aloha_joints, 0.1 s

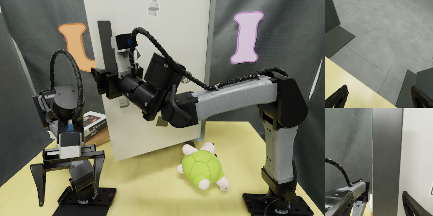R joints 99 104 92 37 45 -20, 35 191 473, 59 75 30, 78 -63 2, 73. L joints -133 35 52 -53 21 -1, -186 217 266, -77 -31 -55, -50 84 22, 93. Camera -409 5 555, 91 8 -41, 8 -100 -3
[-2.321, 0.611, 0.903, -0.919, 0.360, -0.015, 0.99, 1.734, 1.809, 1.610, 0.646, 0.781, -0.350, 0.79]

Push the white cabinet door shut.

[-2.321, 0.611, 0.903, -0.919, 0.360, -0.015, 1.00, 1.615, 2.030, 1.891, 0.691, 0.920, -0.477, 0.80]
